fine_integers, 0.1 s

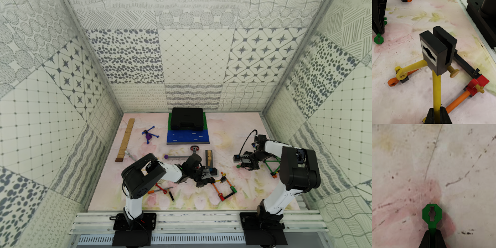R 282 -291 16, 1 36 -93, 100 0 0, 6. L 180 -91 49, -14 -85 -51, -99 13 4, 7. Camera -99 53 877, 64 0 -77, -1 -100 -1
28213,-29092,1613,-20272,-20194,-3810,618,18037,-9141,4915,14754,-16468,7942,709

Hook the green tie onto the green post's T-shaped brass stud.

28195,-29076,1598,-20259,-20200,-3795,0,18024,-9153,4534,14643,-16458,8028,0
